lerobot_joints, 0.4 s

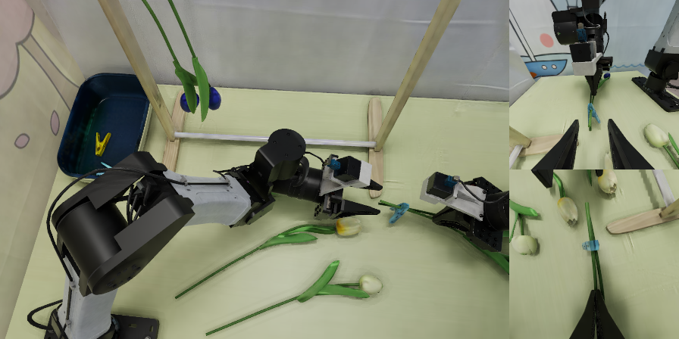R joints -11 88 51 -55 -29 -85, 246 -271 58, 6 49 -87, 96 -26 -8, 3. L joints -46 124 60 50 50 11, 261 -146 100, -11 -98 -15, -99 11 -2, 41. Camera 60 -2 715, 36 9 -93, 10 -99 -6
{"right_j1.pos": -10.9, "right_j2.pos": 87.8, "right_j3.pos": 50.9, "right_j4.pos": -55.3, "right_j5.pos": -29.5, "right_j6.pos": -85.4, "right_grip.pos": 3, "left_j1.pos": -46.0, "left_j2.pos": 123.6, "left_j3.pos": 60.4, "left_j4.pos": 50.1, "left_j5.pos": 49.5, "left_j6.pos": 11.0, "left_grip.pos": 43}

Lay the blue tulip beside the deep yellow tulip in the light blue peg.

{"right_j1.pos": -7.1, "right_j2.pos": 84.6, "right_j3.pos": 46.7, "right_j4.pos": -48.6, "right_j5.pos": -25.3, "right_j6.pos": -79.4, "right_grip.pos": 0, "left_j1.pos": -45.4, "left_j2.pos": 122.9, "left_j3.pos": 59.1, "left_j4.pos": 47.0, "left_j5.pos": 48.1, "left_j6.pos": 10.9, "left_grip.pos": 44}
